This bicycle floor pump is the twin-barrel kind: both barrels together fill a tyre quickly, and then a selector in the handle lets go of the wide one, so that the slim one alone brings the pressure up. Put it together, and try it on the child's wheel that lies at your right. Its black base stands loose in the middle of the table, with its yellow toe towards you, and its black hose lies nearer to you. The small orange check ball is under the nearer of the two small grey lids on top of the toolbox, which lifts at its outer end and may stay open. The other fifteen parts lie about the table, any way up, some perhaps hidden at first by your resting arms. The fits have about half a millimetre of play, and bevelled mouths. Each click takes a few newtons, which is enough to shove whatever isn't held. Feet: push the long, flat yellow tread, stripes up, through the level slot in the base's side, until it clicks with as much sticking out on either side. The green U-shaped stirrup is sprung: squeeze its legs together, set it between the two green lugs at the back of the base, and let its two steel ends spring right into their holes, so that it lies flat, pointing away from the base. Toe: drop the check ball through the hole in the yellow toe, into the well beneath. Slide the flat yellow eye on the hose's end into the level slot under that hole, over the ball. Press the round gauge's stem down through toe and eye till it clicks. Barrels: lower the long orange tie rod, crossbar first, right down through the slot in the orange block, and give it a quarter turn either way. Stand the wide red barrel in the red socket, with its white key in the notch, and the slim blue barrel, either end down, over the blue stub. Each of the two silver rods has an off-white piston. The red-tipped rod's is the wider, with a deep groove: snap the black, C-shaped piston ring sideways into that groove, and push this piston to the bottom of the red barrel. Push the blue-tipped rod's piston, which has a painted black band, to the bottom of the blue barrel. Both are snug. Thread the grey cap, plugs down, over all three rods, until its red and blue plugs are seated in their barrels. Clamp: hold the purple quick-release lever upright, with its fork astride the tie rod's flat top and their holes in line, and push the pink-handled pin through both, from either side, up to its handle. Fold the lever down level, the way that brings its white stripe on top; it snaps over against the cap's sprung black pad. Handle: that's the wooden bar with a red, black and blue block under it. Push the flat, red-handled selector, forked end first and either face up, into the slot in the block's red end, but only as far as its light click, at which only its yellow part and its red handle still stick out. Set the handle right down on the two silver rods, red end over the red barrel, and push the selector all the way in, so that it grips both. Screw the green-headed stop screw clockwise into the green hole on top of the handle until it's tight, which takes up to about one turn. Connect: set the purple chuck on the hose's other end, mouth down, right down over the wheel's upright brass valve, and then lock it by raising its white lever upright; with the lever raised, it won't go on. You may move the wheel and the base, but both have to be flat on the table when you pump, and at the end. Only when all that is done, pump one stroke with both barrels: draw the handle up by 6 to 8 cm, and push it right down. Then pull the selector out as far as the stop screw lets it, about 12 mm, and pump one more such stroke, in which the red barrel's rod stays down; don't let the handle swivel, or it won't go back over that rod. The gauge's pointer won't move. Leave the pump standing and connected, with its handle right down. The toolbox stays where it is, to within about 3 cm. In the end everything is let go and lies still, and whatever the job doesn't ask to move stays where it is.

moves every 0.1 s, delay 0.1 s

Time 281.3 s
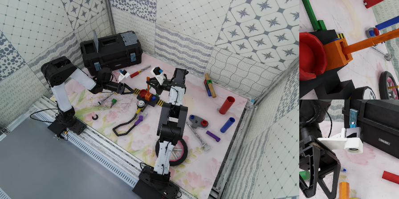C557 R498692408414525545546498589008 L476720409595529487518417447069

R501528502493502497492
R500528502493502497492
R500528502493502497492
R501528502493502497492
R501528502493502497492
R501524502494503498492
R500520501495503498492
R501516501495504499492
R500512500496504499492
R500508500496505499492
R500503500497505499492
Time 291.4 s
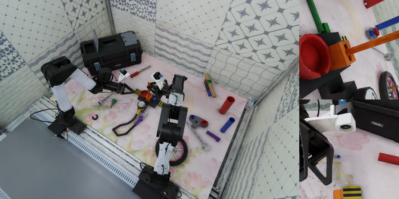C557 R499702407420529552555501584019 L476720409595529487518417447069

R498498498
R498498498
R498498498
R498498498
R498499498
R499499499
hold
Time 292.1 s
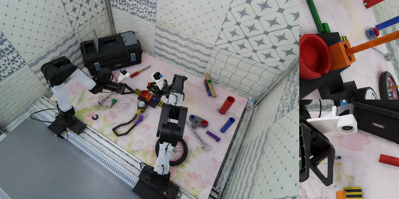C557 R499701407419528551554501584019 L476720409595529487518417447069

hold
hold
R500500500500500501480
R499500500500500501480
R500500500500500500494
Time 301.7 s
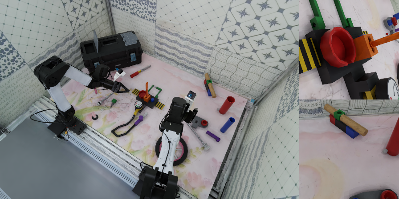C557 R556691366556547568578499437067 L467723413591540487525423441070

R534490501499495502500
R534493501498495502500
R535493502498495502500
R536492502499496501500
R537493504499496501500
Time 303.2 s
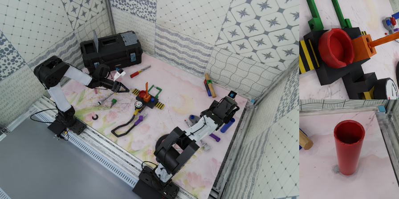C557 R598699367552560561577499436067 L467723413591540486525423441070

R516492515504498497500
R515490513504498496500
R514490512504499496500
R513490512504499496500
R513491512504499497500
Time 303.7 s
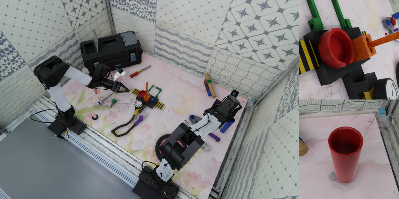C557 R602701370551560561577499436067 L467723413591540486525423441070

R513491512504499497500
R511490510504499497500
R508489509504499497500
R507488508504499497500
R507488508504499497500
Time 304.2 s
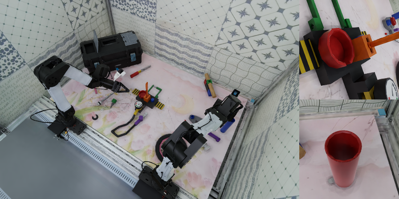C557 R604701371552560561577499436067 L467723413591540486525423441070

R506488508504499497500
R506489508504499497500
R506489507504499497500
R506489507504499497500
R506490507504499497500
R506490507504499498500
R505490507503499498500
R505491507503499498500
R505491507503499498500
R505491507503499498500
R505491506503499498500
R505491507503499498500
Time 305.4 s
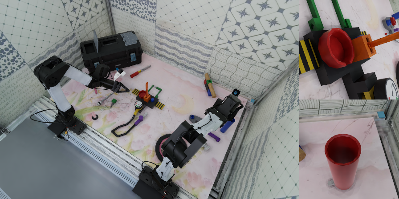C557 R604700371552559562577499436067 L467723413591540486525423441070

R504492506503499498500
R504493505503499498500
R503493505503499498500
R503494505503499498500
R503494504
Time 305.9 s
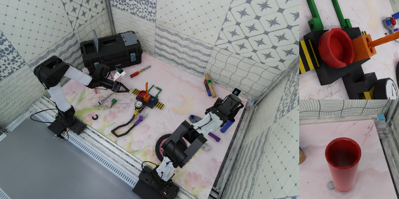C557 R604700372552558562577499436067 L467723413591540486525423441070

R503495504
R503495504
R503496504
R503496504
R508502513
R514509522
R518514528
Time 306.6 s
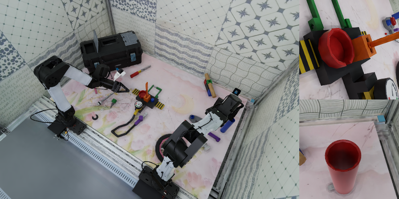C557 R606702374552558562577499436067 L467723413591540486525423441070

R519512527
R514504522502500498500
R512497520503500497500
R511495517503500497500
R509496514503501497500
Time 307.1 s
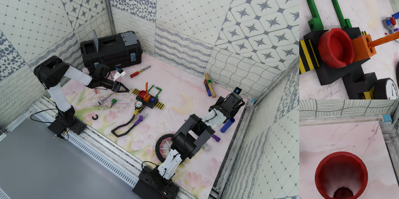C557 R611707380551559562578499437067 L467723413591540486525423441070

R508500513503501498500
R507500512
R508499513502501498500
R508498513503501498500
R507498513503500498500
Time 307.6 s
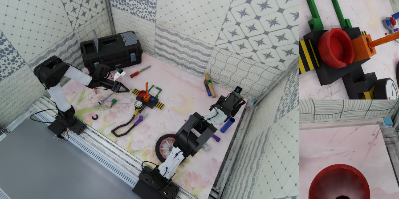C557 R614710383552559562577499437067 L467723413591540486525423441070

R507499512503500498500
R506498511
R504496510
R503494508
R502493508
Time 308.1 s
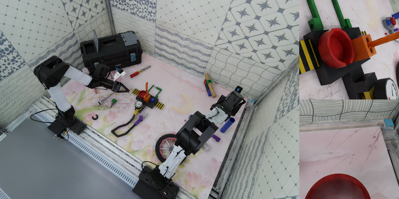C557 R615711384552558562577499437067 L467723413591540486525423441070

R502494508
R502494507
R502494507
R502494507
R502495507
R501495507
R501495507
R501497506
R501497505
R501497504
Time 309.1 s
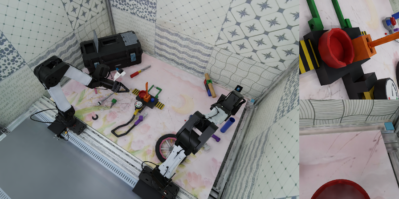C557 R615710385552557563578499437067 L467723413591540486525423441070

R501498504
R501498504
R501498504
R501498504
R501498504
R501498504
R501498503
R501499501
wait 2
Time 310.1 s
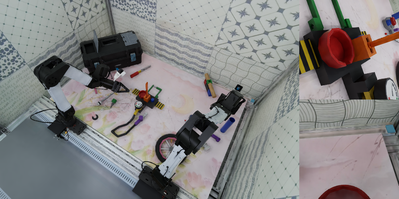C557 R615710386553556564578499437067 L467723413591540486525423441070

hold
R501500500499501500460
R501500500499501500460
R500500500499501500460
R499501500500500501460
R499500499500500501460
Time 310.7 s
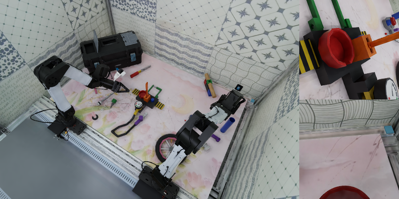C557 R616709386553556563577499436044 L467723413591540486525423441070

R499500499500500501460
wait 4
R499482499
R498463499
R498456499
R497453499
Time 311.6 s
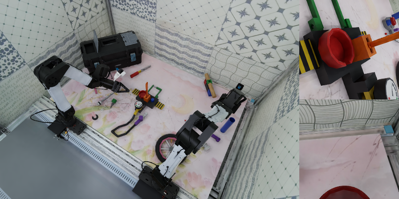C557 R617705387553557563577499436044 L467723413591540486525423441070

R480461501500495499490
R465468505500490499490
R455472509501486499490
R448476511501484499490
R447483510500483499490
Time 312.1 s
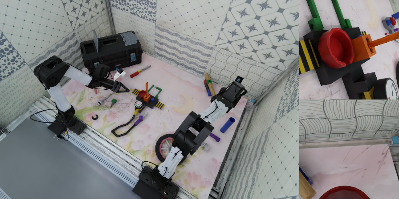C557 R607696391547557568582500443044 L467723413591540486525423441070

R447487509500483499490
R460489505500486499490
R460487505500486499490
R458485506500485498490
R451485507501484498490
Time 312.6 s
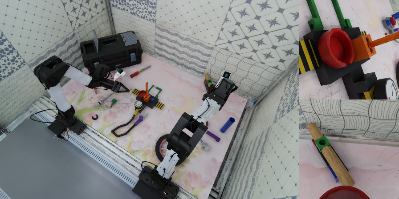C557 R593695395535558574590501457044 L467723413591540486525423441070

R458486505501486498490
R458486504501486498490
R459486504501485498490
R452487506500484499490
R459488504501486499490
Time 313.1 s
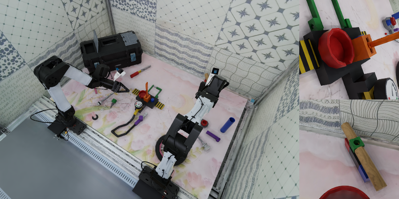C557 R578692400523557579596500472044 L467723413591540486525423441070

R458487504501486499490
R457487503501485499490
R452486504501484499490
R459487502501486499490
R459486502501486499490
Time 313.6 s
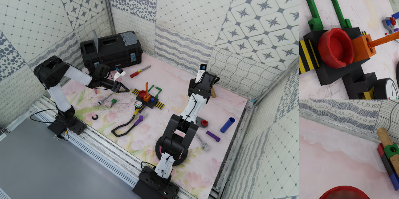C557 R563691406509557581599501488044 L467723413591540486525423441070

R459485503501485498490
R453483505502484498490
R461481504503486498490
R461477505504486498490
R461475505504486498490
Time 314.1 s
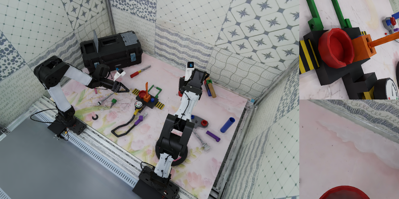C557 R549692409497559581600502503044 L467723413591540486525423441070

R455473508504484498490
R462477505504486499490
R462480505503485499490
R462485505502485499490
R456485508502484499490
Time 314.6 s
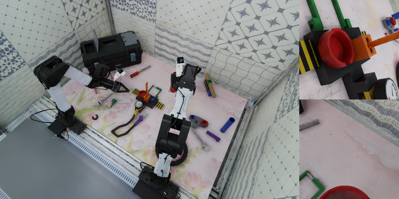C557 R536686413486557581598500517044 L467723413591540486525423441070

R462490507501486500490
R462495506500486500490
R462498506499485500490
R456496508499483500490
R463495506500486500490
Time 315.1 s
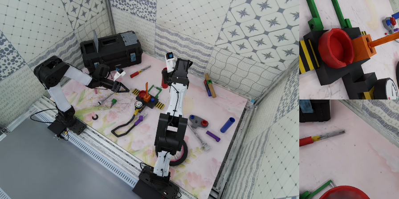C557 R521682418473556578594500533044 L467723413591540486525423441070

R463495505500486500490
R462495505499485500490
R456494508499483500490
R463496504499486500490
R462499498499486500490
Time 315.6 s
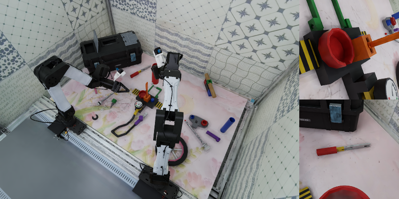C557 R506679423461555574588499548044 L467723413591540486525423441070

R461502496499485500490
R461501497499486500490
R465506488499488500490
R474511478499492501490
R484512478499495501490
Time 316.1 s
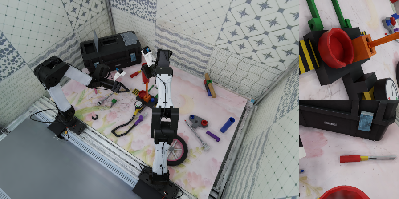C557 R493683422452557567581500558044 L467723413591540486525423441070

R489506478501496501490
R491492483506497500490
R491487484508497500490
R492486486508498500490
R494488491507498500490
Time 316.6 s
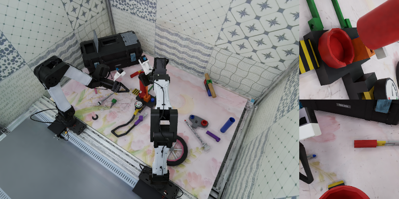C557 R490690416451559564580502560044 L467723413591540486525423441070

R497492494506499500490
R498494496505499500490
R498496495504499500490
R498496495504499500490
R498495495504499500490
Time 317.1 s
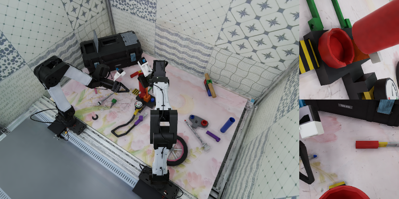C557 R490692416451558565580501560044 L467723413591540486525423441070

R498493495504499500490
R498490495504499500490
R498489495504499500490
R498490494503499500490
R498490494
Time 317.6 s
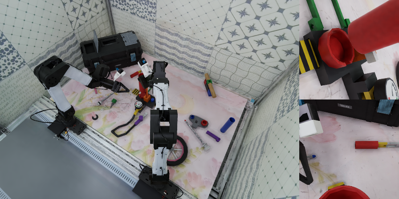C557 R490693416451558565580501560044 L467723413591540486525423441070

R498491494
R498490494
R498490494
R498490494
R498490494
R498490494
R498491494
R499492496
R499495498
hold
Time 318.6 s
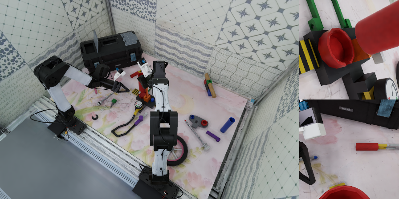C557 R489691415450556566580500560044 L467723413591540486525423441070

hold
hold
R500502500502499501490
R501505501503498502490
R501507501503498502490
R501506501503498502490
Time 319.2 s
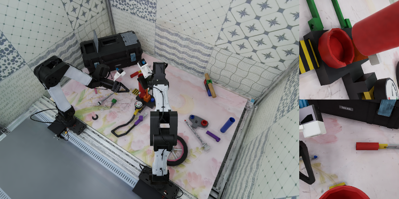C557 R489693414450556566579500561044 L467723413591540486525423441070

R501507502503499501490
R502508502
R502505502
R503505502
R503506502
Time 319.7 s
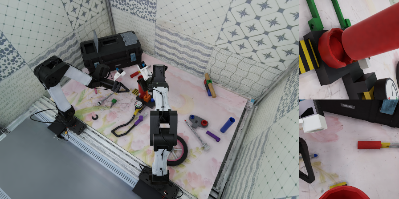C557 R489696414449554567579499561044 L467723413591540486525423441070

R503506502
R503508501
R503509501
R503509501
R502507501
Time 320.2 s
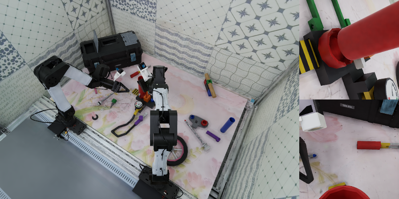C557 R489698414449554567579499561044 L467723413591540486525423441070

R502504502
R502504502
R502505501
R502505501
R502505501
R502505501
R502505501
R501505501
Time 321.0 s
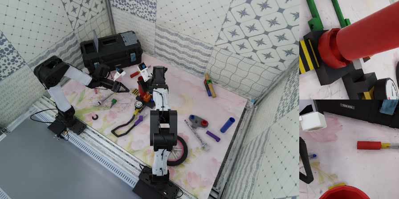C557 R489697414449553567579498561044 L467723413591540486525423441070

R501505501
R500506501
R500506501
R500506501
R500506501
R501506501
R501506501
R500506501
R500506501
R500506501
R500506501
R500506501
R500506501
R500505500
